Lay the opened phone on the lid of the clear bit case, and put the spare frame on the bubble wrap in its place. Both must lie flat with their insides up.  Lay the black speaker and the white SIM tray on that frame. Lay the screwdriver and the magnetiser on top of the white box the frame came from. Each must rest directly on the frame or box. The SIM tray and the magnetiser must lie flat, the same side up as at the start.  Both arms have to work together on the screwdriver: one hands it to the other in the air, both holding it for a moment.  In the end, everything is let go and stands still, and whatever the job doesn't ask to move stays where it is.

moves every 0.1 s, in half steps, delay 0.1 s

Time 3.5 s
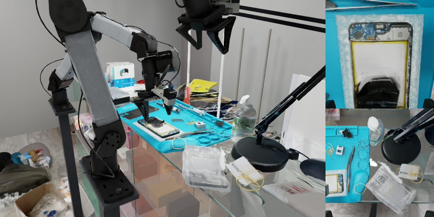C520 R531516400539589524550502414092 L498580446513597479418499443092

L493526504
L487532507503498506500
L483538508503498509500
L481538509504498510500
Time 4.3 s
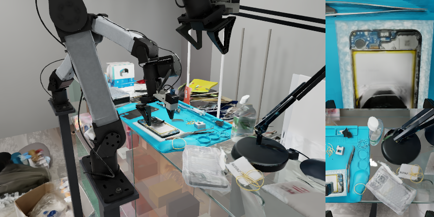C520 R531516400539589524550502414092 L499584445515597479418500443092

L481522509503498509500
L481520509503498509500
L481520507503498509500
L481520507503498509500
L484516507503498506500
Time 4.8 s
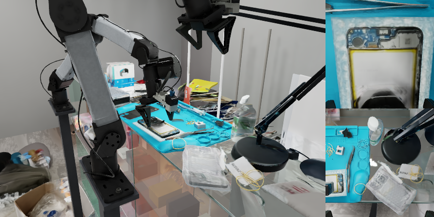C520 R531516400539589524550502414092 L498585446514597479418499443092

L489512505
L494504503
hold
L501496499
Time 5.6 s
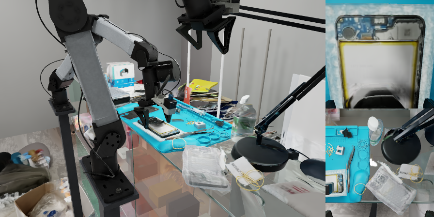C520 R531516400539589524550502414092 L497587447511597480418498443092

L500496500
L503494500
L503494500
L503494500
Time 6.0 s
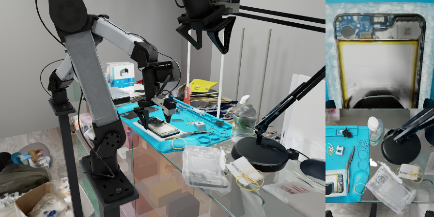C520 R531516400539589524550502414092 L497588447511597480418498443092

L501494499499500499468
L503494500499500499468
L501494499499500499485
L501494499499500499485
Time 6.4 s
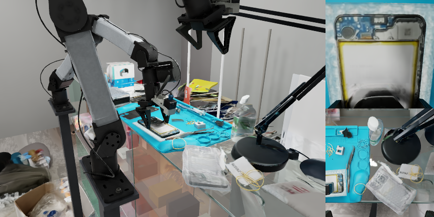C520 R531516400539589524550502414092 L497588447511597480418498443076

L501494499499500499485
L501494499
L501494499
L501494499
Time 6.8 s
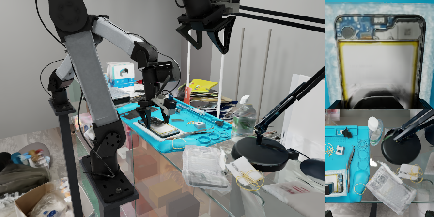C520 R531516400539589524550502414092 L497588447511597480418498443076

L501494499
L501496499
L501494499
L501494499
L501496499
L501496499
L501496499
L499496499
L500496497
L500496500
L506480497
L511464495
L501436513
L498414527
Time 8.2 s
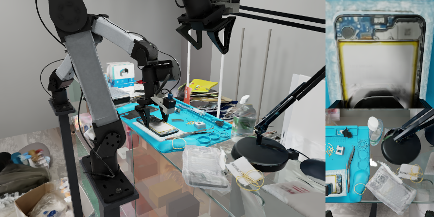C520 R531516400539589524550502414092 L496586447510598481418497443076

L478422546
L470432564497502494490
L460454577
L472482554
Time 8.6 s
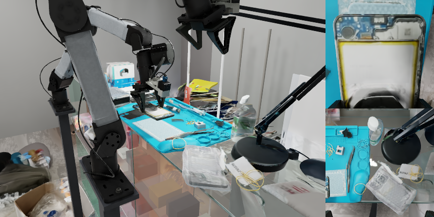C520 R531516400539589524550502414092 L491573453512597479419497442076

L472490552
L465492556501502501490
L454486571
L475484555
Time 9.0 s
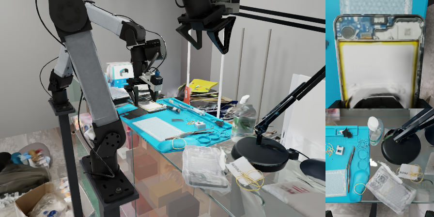C520 R531516400539589524550502414092 L484571462510597480419497442076

L475484555
L467490559
L457492571
L459488575
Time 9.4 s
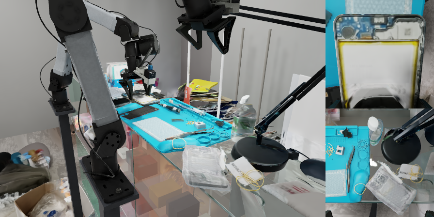C520 R531516400539589524550502414092 L478568472512597480420497441076

L456488575
L457494565
L456498567501504501490
L452502568
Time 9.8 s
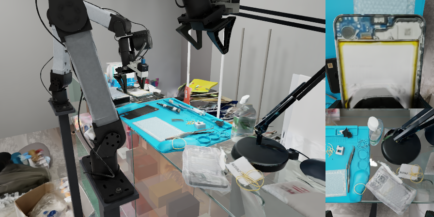C520 R531516400539589524550502414092 L472565483514597479420498440076

L456504561
L457504563500506503490
L456508564500506503490
L461510554500506506490
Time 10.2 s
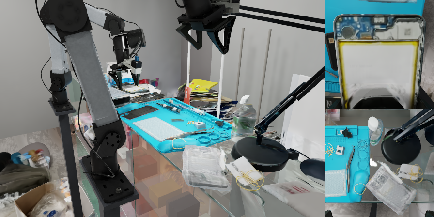C520 R531516400539589524550502414092 L465565494515597480421499439076

L459510553500508506490
L456512558498508504490
L464510546498506504490
L465510544500508503490
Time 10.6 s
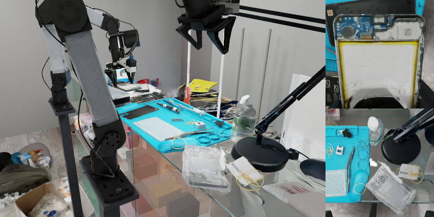C520 R531516400539589524550502414092 L458565505514597480422499438076

L462512547498508504490
L455518557498506504490
L455522557498508504490
L458522548498510504490
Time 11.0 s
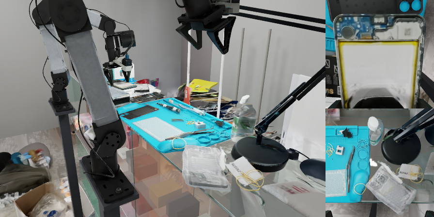C520 R531516400539589524550502414092 L453566513515597480422499437076

L461522546498510504490
L464522540497510506490
L467522535496508504490
L475518521496508504490
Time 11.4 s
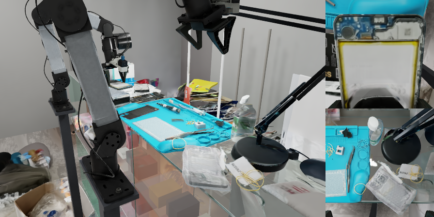C520 R531516400539589524550502414092 L447569522514597481422499438076

L478520515496508504490
L484520512497508503490
L484520512497506503490
L490522507497504503490
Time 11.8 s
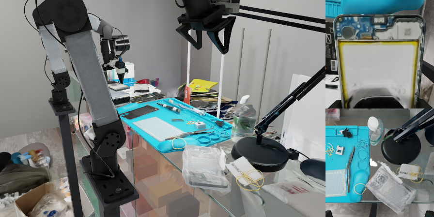C520 R531516400539589524550502414092 L445571524514597480421499439076

L493522504497504503490
L496524501496504504490
L494520500496502504490
L494522500496502504490
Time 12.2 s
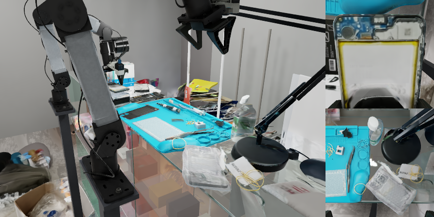C520 R531516400539589524550502414092 L444573525514597481420500440076

L493526498494502506490
L494522500494502506490
L494518500494502506490
L494516500494502506490
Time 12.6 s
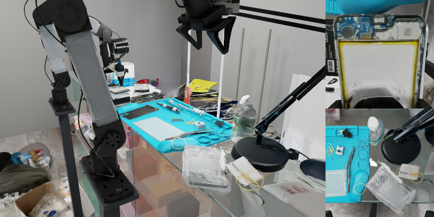C520 R531516400539589524550502414092 L444574525515597481420501440076

L493514498493502507490
L493514498493502507490
L494514497493502507490
L494512497496502507490
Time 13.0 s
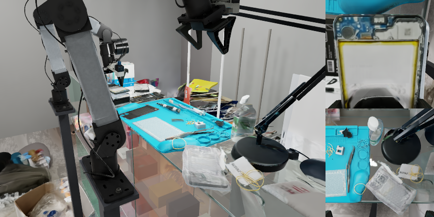C520 R531516400539589524550502414092 L444575525514597480420499440076

L496508498
hold
hold
hold
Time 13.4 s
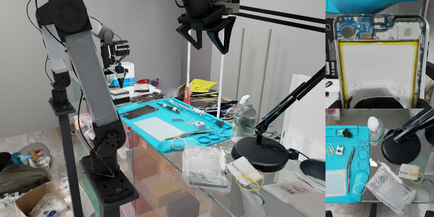C520 R531516400539589524550502414092 L444576525513597479419497441076

hold
L500498500500498500517
L500498500500498500517
L501500501500498500513
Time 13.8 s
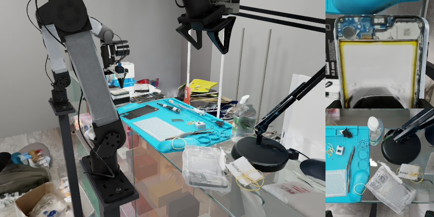C520 R531516400539589524550502414092 L444576525513597478419497441085

L501500501
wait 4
R494512511 L504494502
R488524522 L508488503
R479540539500498500500 L514480506
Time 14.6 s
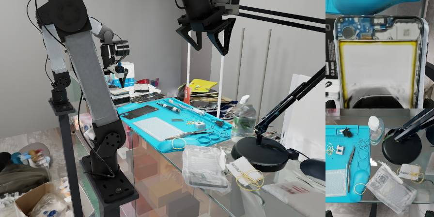C520 R531519402537590525552502415092 L444576525512597478420496440092

R472546546501498499500 L518474508
R475538538 L515476507
R475540538500494500493 L517476509
R476544542497486500493 L521474510
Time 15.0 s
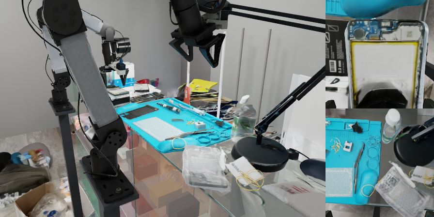C520 R527527410535590527556502417091 L445572526512597478420497440092

R474546542496480501500 L522474512
R472548543496472501495 L526474519503506497500
R473548547496466501495 L531474523504510499500
R479532533497472500500 L525482520504510499500
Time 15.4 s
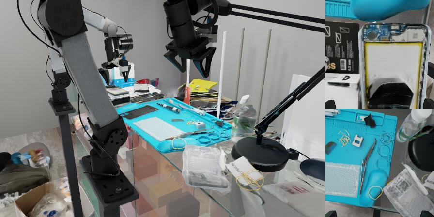C520 R523536417530591528566502425082 L449569527512597478420496440092

R478534538497468500494 L525486523506514500500
R476544548497462503494 L525490529507518502500
R476538539497468503500 L522492526508516500500
R475544543497464506494 L520494530510520502500
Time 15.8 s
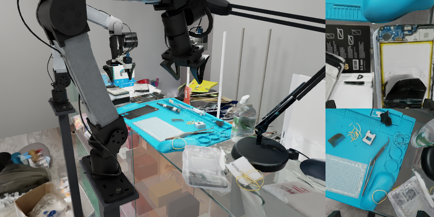C520 R520543423524592530579499439076 L454567531510597477417496445092

R472548552496458504494 L522494532510524502500
R475540543497466506500 L519498529511520500500
R473544545494464506494 L516500529511522500500
R473546553497460503494 L518498533511524503500
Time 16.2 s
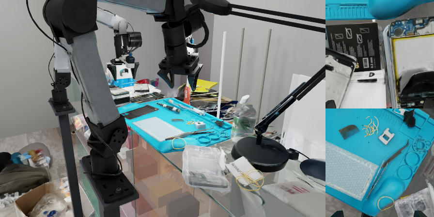C520 R517549429518593531587499451069 L456566534508597478413496451092

R476538545498466504500 L516500529510522502500
R475542546494464506494 L516502532510522502500
R477540557496460504494 L516502532513524502500
R479532550497466503500 L516500529511520500500
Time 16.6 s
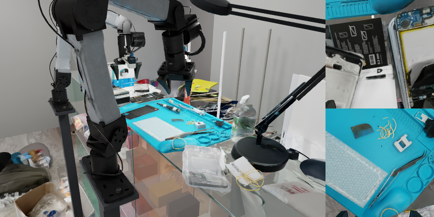C520 R514557437511595530595499470059 L460566538505598481408497460092

R482528556499464501495 L515502527510520502500
R484524568500458500495 L516502529510520502500
R487518559501466501500 L514502526510516502500
R491510569503464500494 L512504524508518503500
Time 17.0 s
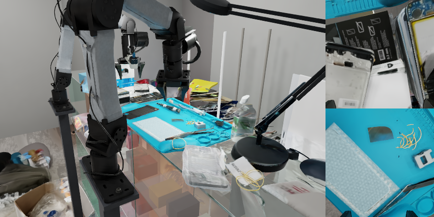C520 R511564442504596527599500486055 L462567540503598483406497466092

R497502583504460499494 L516502526508518503500
R497498575506466497500 L514502523508516503500
R495504576504462499494 L514504523510516502500
R497502583503458497494 L515504524510516502500
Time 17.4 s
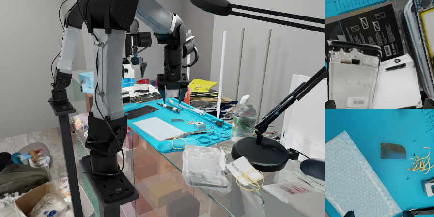C520 R510568452499597524600500505046 L465567543501599484404497472092

R498498574504466499500 L512504522507514502500
R493504571500462500494 L512506522508514503500
R494502578500458500494 L512506522508516503500
R495506593501454499493 L516506526510518502500
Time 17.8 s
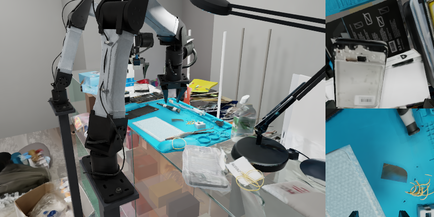C520 R510570461496597522598500521040 L467568545501599486403497476092

R491512592501452499495 L515506524508518503500
R489512585501454499494 L515508524508516503500
R491510583503456497500 L514508523508516503500
R490510576503462497495 L512508522507514502500
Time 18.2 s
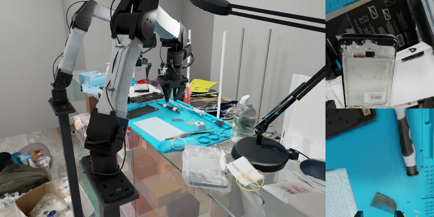C520 R509574475492598517589500545031 L470569548500599488401498483092

R491510572503468497500 L512508522507512502500
R490512565501474499500 L511508520507510502500
R492512558503480500500 L509508519506508503500
R493508542503486500500 L507506516506508503500
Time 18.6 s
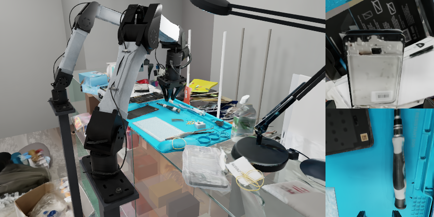C520 R509576485490598516582499557028 L472570549499599489401498486092

R493506537503490500500 L505506517506506503500
R494504534503494500500 L504504516506506503500
R491506534503494500500 L504506516504506502500
R491508531 L502506514504504502500
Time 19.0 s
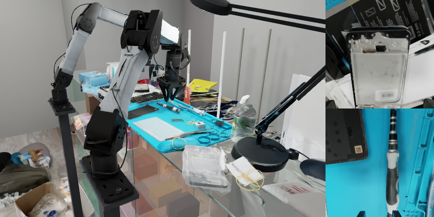C520 R508578488490598516580499560028 L473571550499599489401498487092

R491506528 L502506514504504502500
R492506527 L504504513504504502500
R494506525 L505504514504504502500
R492506524 L505506514504504502500
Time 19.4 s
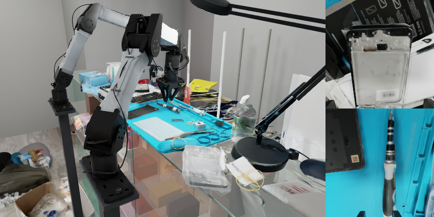C520 R508579491490598515579498561028 L474571551499599489401497487092

R494504520 L503506511504504502500
R494502514 L501504510504504502500
R495500513 L500502508504504502500
R495500513 L501502510504504502500
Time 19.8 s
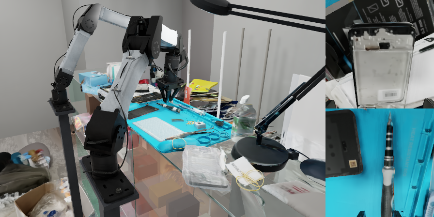C520 R507580492490598515579499561028 L474571552499599489401498487092

R497500511 L500502508504504502500
R497500511 L500502508504504502500
R496500510 L500502506
R497500506 L501502504
R497500503
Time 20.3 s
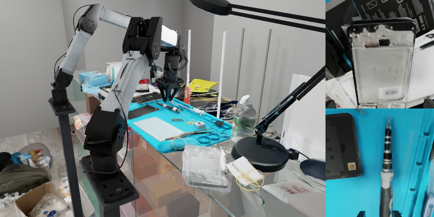C520 R507580493490598516579498562028 L474572552498600491401497489092

hold
hold
hold
R494502508496500490500 L494504506499500499500
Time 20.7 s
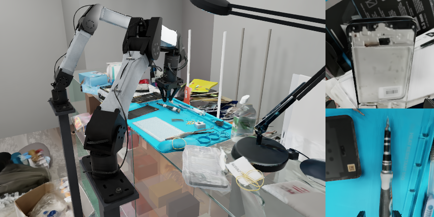C520 R507580494490598516579498561028 L474572553498600491401497489092

R487504518493500479500 L488508511494498497500
R488512522491502467504 L487520510493498498500
R494520517488504462500 L490530501492500497500
R511524506489506469500 L492538486490502498500
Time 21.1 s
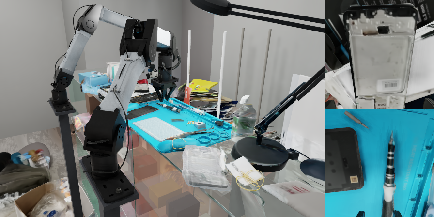C520 R502581496498599513578494563030 L473572556499600492401498488092

R525524501491508476500 L493538479490502501500
R527514499496506484500 L492528480490500501500
R527512502497506489500 L493526481491500503500
R523510503499504493500 L493528481491500503500
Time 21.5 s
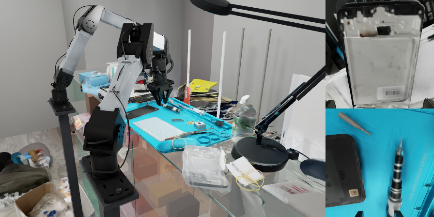C520 R502585497507599508578490562031 L473576556500600491401499489092

R520512503499502493500 L495528483491500503500
R518514502 L493528481491500503500
R520510506 L495528480493500501500
R518510508 L493526479493500501500
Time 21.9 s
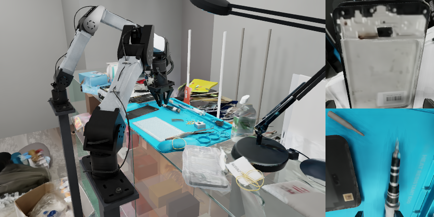C520 R502586498508599508578489562031 L473579556500600491401499489092

R518510505 L493524479491500503500
R517506500 L493518479491500503500
R517500500 L495516480493500501500
R516498499 L495514480493500501500
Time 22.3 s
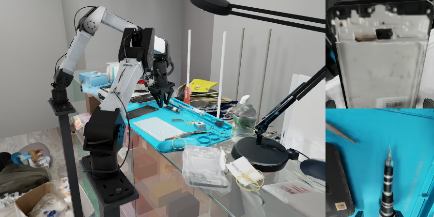C520 R503588499508599508578489562031 L473580556500600490401498489092

R516498499 L495514480493500501500
R516500496 L495512480493500501500
R516502496 L498508483494500500500
R513502496 L500504489
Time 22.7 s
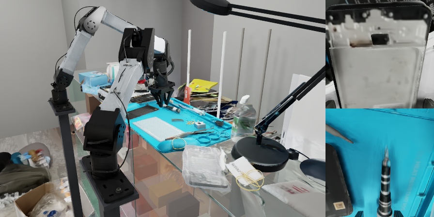C520 R503587500509599508578488562031 L472581555499599488401498489092

R511502495 L502500493
R509502497 L499500496
R507500499
hold
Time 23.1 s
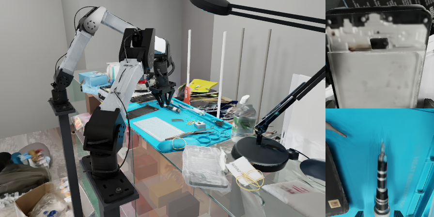C520 R505588499510599507578488561031 L472582554499599488401498488092

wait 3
L499496499
L500496497
hold
hold
R497500500501500501468 L500496500500500500469
R497500500501500501468 L501498501500500500469
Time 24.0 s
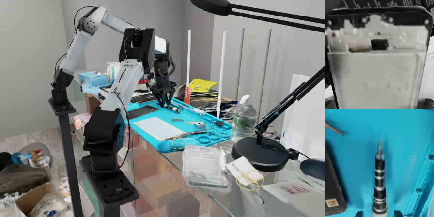C520 R505588499510599507578487562014 L473582554500599487401499488077

R497500497500500503486 L500500503501500501484
R497500497500500500486 L500500503501500501488
R500500497500500500486 L500500503501500501488
L500500503501500501488
R500484500
R501466504
R504436504 L501500504
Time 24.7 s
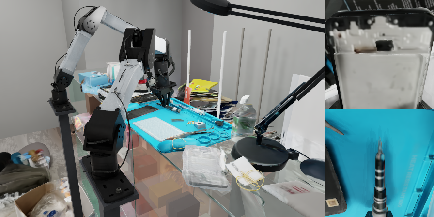C520 R505587498510599506578489562014 L472582554500599487401498488074

R508416514507500499490 L501500504
R507434513507500499490 L501500504
R521450505511508500490 L501500504
R531460487510514504490 L501500504
